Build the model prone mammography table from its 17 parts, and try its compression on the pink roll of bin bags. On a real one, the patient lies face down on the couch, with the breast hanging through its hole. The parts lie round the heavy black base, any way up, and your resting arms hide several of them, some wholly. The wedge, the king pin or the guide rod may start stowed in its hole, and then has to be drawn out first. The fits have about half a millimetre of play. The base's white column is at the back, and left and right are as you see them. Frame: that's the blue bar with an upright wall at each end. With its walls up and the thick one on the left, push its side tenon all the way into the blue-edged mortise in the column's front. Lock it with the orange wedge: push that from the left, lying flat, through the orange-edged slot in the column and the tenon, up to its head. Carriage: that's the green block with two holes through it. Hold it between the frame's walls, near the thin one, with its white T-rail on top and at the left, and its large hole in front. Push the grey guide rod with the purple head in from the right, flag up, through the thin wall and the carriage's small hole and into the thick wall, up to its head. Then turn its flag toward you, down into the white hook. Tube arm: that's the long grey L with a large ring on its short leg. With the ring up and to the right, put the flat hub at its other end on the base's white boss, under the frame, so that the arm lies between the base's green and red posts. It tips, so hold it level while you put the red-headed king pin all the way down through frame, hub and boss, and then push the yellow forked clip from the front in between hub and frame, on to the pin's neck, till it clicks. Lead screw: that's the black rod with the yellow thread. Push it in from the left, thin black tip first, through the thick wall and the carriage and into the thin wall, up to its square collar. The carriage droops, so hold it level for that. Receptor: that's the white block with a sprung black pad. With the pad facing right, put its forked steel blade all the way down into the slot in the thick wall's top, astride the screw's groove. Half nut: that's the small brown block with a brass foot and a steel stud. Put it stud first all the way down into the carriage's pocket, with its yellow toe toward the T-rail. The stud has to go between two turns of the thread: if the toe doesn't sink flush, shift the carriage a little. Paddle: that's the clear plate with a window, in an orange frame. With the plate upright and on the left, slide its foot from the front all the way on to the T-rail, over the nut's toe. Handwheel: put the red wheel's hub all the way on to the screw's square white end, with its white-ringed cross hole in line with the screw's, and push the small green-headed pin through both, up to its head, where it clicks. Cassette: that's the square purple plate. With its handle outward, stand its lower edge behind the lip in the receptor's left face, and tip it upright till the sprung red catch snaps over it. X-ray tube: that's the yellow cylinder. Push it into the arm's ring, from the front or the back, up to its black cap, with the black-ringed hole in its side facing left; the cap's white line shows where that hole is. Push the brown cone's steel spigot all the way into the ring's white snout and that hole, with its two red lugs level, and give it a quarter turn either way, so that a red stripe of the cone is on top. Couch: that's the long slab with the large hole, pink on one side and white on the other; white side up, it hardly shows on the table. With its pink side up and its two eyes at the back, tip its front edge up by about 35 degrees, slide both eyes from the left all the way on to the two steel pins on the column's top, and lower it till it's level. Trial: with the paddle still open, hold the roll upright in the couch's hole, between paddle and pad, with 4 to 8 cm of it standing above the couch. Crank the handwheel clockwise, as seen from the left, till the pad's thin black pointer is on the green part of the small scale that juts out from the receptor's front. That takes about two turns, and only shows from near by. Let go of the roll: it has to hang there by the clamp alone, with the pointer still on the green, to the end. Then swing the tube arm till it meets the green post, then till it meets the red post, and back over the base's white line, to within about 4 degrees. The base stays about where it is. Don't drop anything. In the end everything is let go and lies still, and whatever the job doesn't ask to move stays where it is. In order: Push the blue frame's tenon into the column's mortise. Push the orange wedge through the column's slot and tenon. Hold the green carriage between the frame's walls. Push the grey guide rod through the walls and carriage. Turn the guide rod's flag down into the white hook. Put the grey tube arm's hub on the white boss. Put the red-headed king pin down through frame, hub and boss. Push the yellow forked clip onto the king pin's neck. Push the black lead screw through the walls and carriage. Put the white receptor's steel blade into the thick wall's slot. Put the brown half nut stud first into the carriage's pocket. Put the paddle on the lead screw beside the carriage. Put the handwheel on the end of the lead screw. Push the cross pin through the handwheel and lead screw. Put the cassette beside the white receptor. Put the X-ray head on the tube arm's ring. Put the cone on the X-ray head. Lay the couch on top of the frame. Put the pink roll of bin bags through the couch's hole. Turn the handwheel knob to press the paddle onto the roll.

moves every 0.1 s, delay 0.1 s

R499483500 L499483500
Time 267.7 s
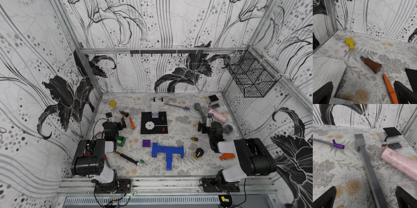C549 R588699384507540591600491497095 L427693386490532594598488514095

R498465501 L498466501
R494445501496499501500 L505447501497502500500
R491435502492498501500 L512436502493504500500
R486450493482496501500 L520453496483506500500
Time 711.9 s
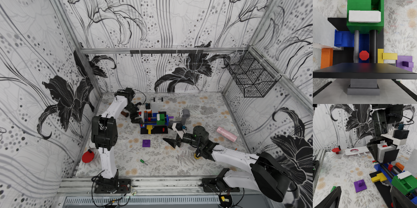C549 R511667346408514536536501593079 L475688385549587502503501400094

R505509512500504494500 L495484499
R510518524500507487500 L488474499
R510518524501507487500 L488472499
R513518528501507484500 L485465500
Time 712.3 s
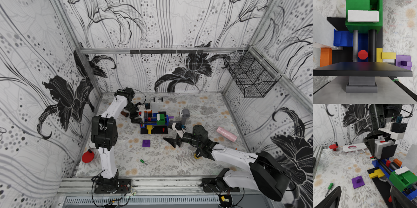C549 R513671349410520538539500592079 L474686385549587502503501400094

R517520528502507481500 L482463497
R514516524501506484500 L486468496
R518520522500505481500 L487466494500500497500
R522524521499505479500 L489463492499500495500
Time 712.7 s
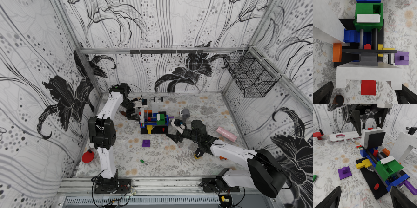C549 R517676357417532545545494589079 L470678386549587505504504400094

R519518518500504482500 L492467494500500495500
R523520517499503481493 L504471493499498488500
R528522516497502478493 L516477489498497482500
R523517514498502482500 L516480491498497484500
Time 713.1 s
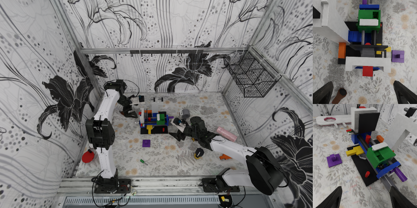C549 R524683363427549548548486587075 L467670386552585506505504400094

R527518511496501481483 L520473491500496481500
R531521507495500478483 L524465493503495478500
R525516506496499483491 L520467493503496481500
R530516504494499481483 L514471496504498486500
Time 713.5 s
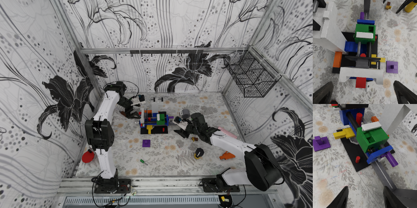C549 R532688367439563548548481586057 L472668383563577505509499400094

R535518501492498479483 L509477499504499490500
R542518500490497476487 L506482498503500493500
R547519495488496475495 L505484497503500494500
R548518487485493475500 L504484497503500495500
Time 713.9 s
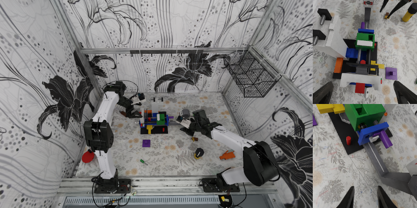C549 R541692370450575545545478587038 L474666383568573506510499401094

R549517481483492475500 L503486497503500496500
R534512482486493482500 L501489498502500498500
R534510478485492483500 L500495499
R536509475483491483500
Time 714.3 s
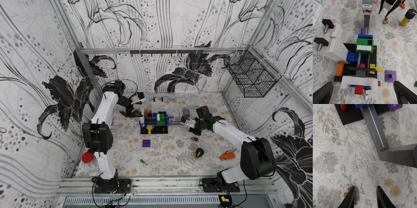C549 R555697368468589532536480591036 L476662382571570508510501400094

R530505480486492487500
R529505478485492488500
R526505475484491489500
R526504476484492490500
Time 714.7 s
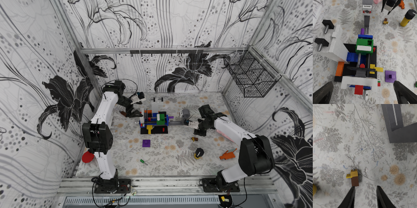C549 R564699364479596519529487595036 L476661382571570508510501400094

R520502480487493492500
R512506483490494495500
R507509486492495497500
R505511489494497498500
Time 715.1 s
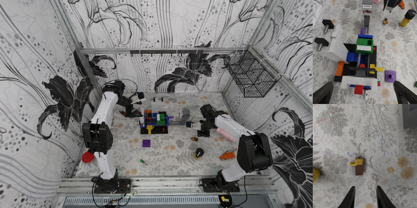C549 R569701361485598510523494597036 L475661382571570508510501400094

R505512489494498498500
R504513489494498498500
R503513491495498498500
R503513491495498498500
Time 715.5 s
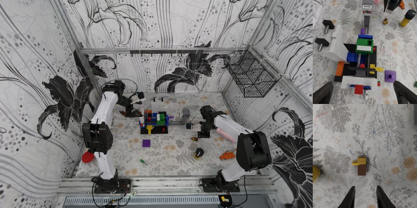C549 R570703359486599507522496597036 L475661382571570508510501400094

R503512491495498499500
R502508492496499499500
R502506492496499499500
R502503492496499499500
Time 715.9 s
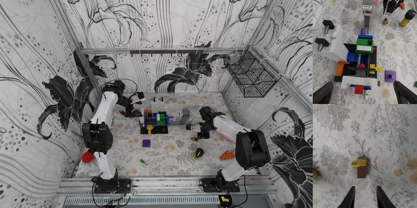C549 R570706359487599507521496598036 L475661382571570508510501401094

R502503492496499500500
R501503492496499500500
R501503492496499500500
R501503492496499500500
R501503492496499500500
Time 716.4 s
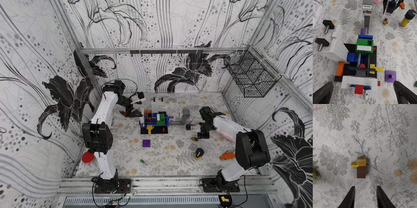C549 R570706359487599506521497598036 L475661382571570508510502401094

R501502494497500500500
R500500496
R500500498
hold
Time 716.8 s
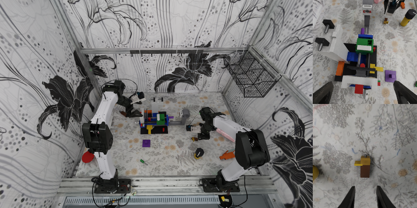C549 R571707358488599503520499598036 L475661382570570508510502401094

hold
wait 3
R498508500
R497515500
R496518501
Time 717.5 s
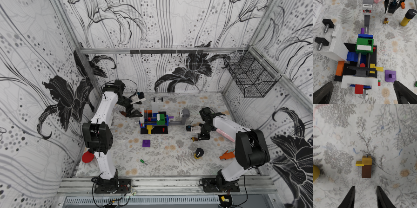C549 R571707357487599503521500598036 L475662382570571508510501401094

R495516505
R495512508503501500500
R495510509503501500500
R495509508503501500500
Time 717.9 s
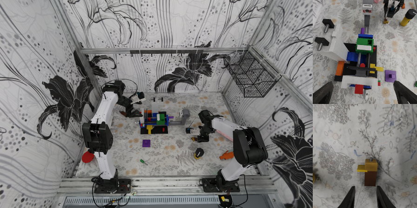C549 R571713356488599500521502598036 L475662382570571508510501401094

R495509507503500500500
R495509506
R494509505
R495507505
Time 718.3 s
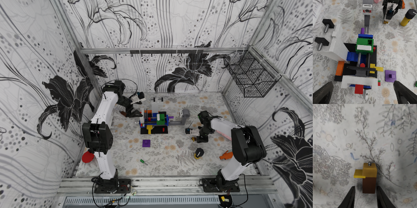C549 R571716356487599501521502598036 L475662382570571508510501401094

R495504505
R496501506
R496500505502501500464
R496501504502500500464
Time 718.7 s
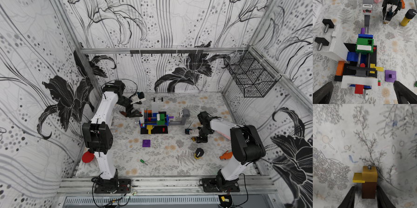C549 R571718357487599502521501598027 L475662382570571508510501401094

R496501503502500500483
R497500503501500500483
R498500502501500500483
hold
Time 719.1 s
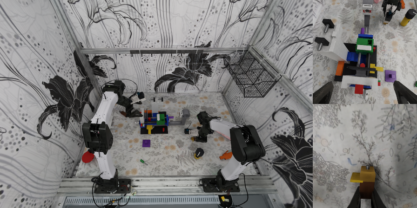C549 R570718357487599503521500598018 L475662382570571508510501401094

hold
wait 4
R500491501 L514502494504501503500
R500482501 L527504489508503506500
R499480502 L528504487509503507500
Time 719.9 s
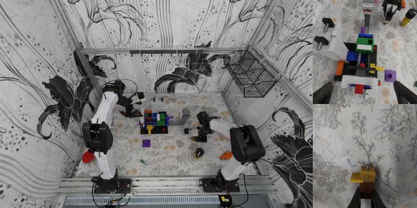C549 R569717357487599503521500598018 L476663382569572508510501401094

R498469501500502501490 L534495485515502506500
R497460497499505502490 L532490486519500505500
R496454495498506503490 L532491486519498505500
R493460492496509505490 L535489487521497503500
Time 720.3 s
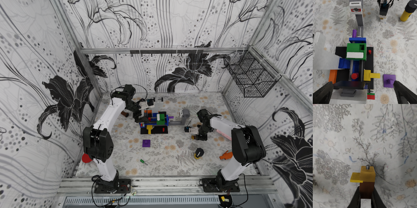C549 R569713358487599502522501597018 L486666376565575509505508400094

R491470487494512506490 L536490487521496501500
R490478484492513507490 L533491488520495500500
R489481484492515507490 L533490489519492498483
R488480488493516508490 L534491489519490497483
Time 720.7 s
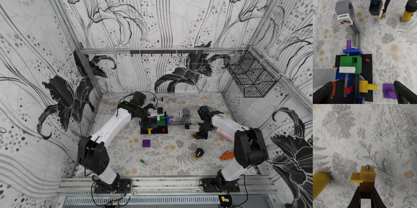C549 R567706357484599499531506595018 L498667367562576519502523403094

R488480490494515508490 L532493488517489496490
R487480491493515508490 L532493488515487495471
R487481491493516508490 L531493489514485493472
R487482491493515508490 L530494489513484492485
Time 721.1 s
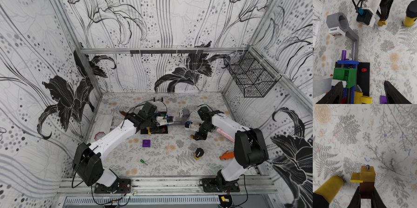C549 R565704353478597493546517587018 L510670358560574531506535406057

R487484491493516508490 L529495487511482491485
R486484491492516508490 L528495486510481490486
R487484491492515507490 L526495486510480490493
R487484491492515507490 L524495485509479489500
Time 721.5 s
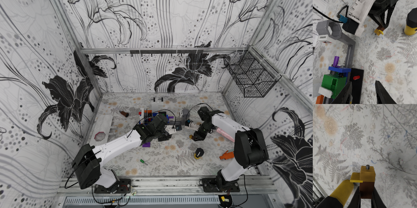C549 R562703351471595489557527578018 L521675349557571541515540409036

R487484491491515507490 L522497484509478488500
R487484492491515507490 L520499484508478488500
R487483491491515507490 L518503481508478487500
R486483491490515507490 L516505479508477485500
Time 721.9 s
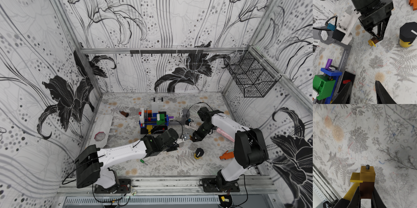C549 R559702349466593485565535567018 L528677340555567550527543414036

R487484492490514506490 L513504480508479485500
R486483491489516506490 L513503488508480484500
R485482491487518506490 L515503495508481483500
R484482490485520507490 L509499503506484486500
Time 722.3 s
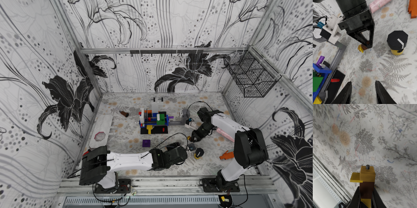C549 R556700346459589481573544551018 L535682329552559562543544421036

R484481490483520507490 L503495505505489489500
R484481490482521507490 L499489506504492491500
R485482490482520506490 L499490505504494492500
R485483490481520506490 L498492503503496494500
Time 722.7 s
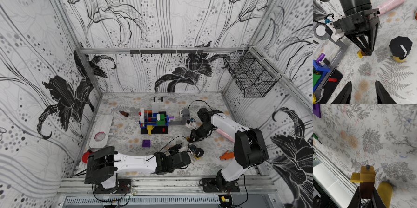C549 R552697344451584477579554529018 L537684330550555567552543426036

R485483490480520506490 L498493502503497495500
R486483491479520506490 L498494502502498496500
R487484491479520506490 L500493501502498496500
R487484492478520505490 L500493501501499497500
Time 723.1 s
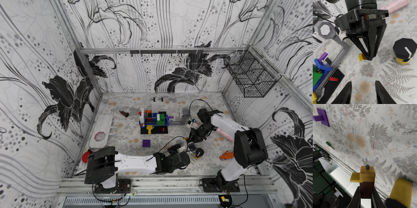C549 R549695342443578473580560504018 L537683331549552570556543429036

R488485492478520505490 L500494500
R489486492477519505490 L500496499
R490486492477519505490 L500497499
R491487492476519505490
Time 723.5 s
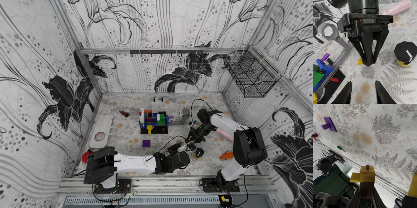C549 R546693341436571470577561479018 L537682331550550571557542430036

R491487493476519506490
R492487493475518506490
R492487494475518505490
R493487496475518505490
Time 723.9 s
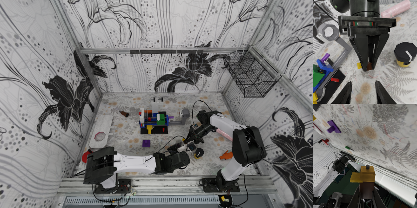C549 R543691339429563468570557458018 L537682331550550571558542430036

R494486496474518505490
R496488498481514505490
R498490498487509504490
R499491498492506503490
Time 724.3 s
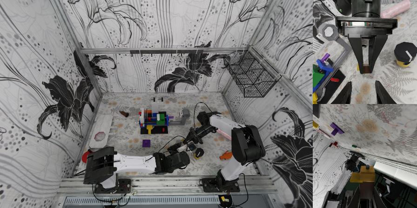C549 R541689338423554467560548436018 L537682331550550571558542430036

R500492498494504502490
R501493498496503502490
R501494498497502502490
R501494498497502502490
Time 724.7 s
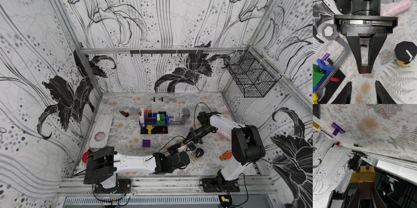C549 R540689338421552467558546433018 L536682331550550571557542430036

R501496498
R501497498
R501498499
hold
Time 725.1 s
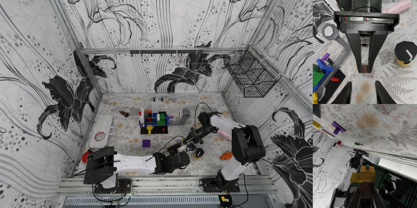C549 R541688338420550467556544430018 L536682331550550571557542430036

hold
hold
hold
L504505506
L507509511
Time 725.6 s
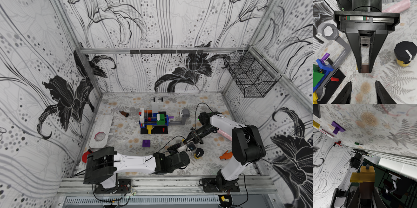C549 R541688337420550467556544430018 L537682331550550571557542430036

L509511513501501500500
L510514515
L510515514
L510514513
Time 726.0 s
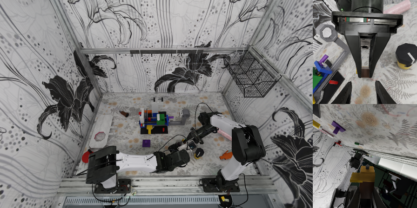C549 R541688337420550467556544430018 L538683333551550570557542429035

L510511511
L510509511
L510509511
L509509512
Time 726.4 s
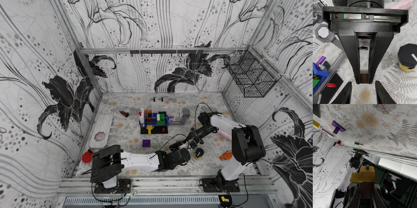C549 R541688337420550467556544430018 L540685335551550570556542429035

L508510511
L507508508
L506507506
L505506506500500500464
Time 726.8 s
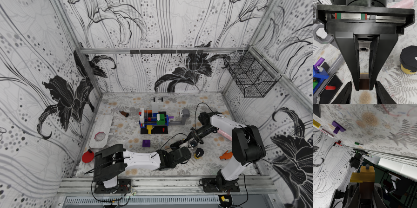C549 R541687337420550467556545430018 L541686337551550570556542429035

L504507506500500500464
L503507506501499500472
L503507506501499501472
L502507505500499501472
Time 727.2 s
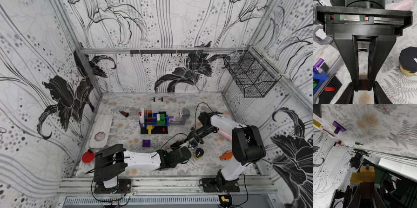C549 R541687338420550467556545430017 L542686337552549570556542429028

L501506504
R497499499 L499505503
R497498498 L499504503
R497498498 L498504502
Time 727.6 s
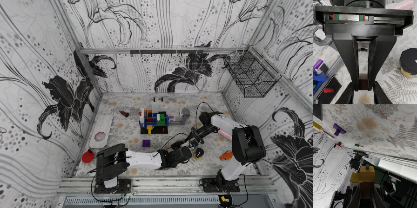C549 R542688338420551468556545431017 L543687338552549570556542429028

R497497497 L498503502
R497497497 L498503501
R497497497 L499503501
R497497497 L499503501
R497497497 L499503501
R497497497 L498503501
R497497497 L498503501
R497497497 L499503501
R497497497 L499503501
R497497497 L498503501
R497497497 L499503501
R497497497 L499501500
R497497497 L500499500500500500490
R497497497 L500499500500500500514
R497497497 L500500500500500500512
R497497497 L500500500500500500510
